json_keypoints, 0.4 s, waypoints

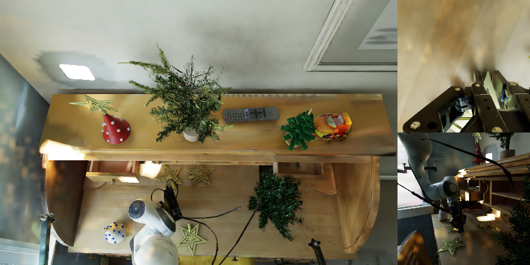R 478 287 16, 13 -20 -97, -83 -56 0, 16. Camera 295 53 1413, 40 12 -91, 20 -98 -4
{"arm": {"points": [462.1, 310.4, 132.2, 492.6, 296.9, 15.5, 462.4, 276.7, 15.6]}}

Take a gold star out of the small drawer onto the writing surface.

{"arm": {"points": [460.7, 312.3, 145.3, 499.4, 304.1, 28.7, 453.1, 273.1, 28.8]}}
